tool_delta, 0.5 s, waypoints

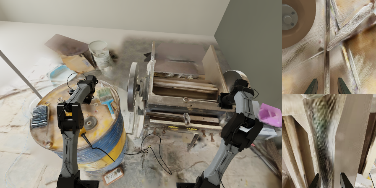R 548 722 531, 4 92 39, -10 39 -91, 31. L -392 796 591, -49 86 16, 8 -15 99, 32. Camera 838, 2 77 64, 100 -3 0

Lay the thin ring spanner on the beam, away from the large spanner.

R498533416503500500501 L485493533503499505499
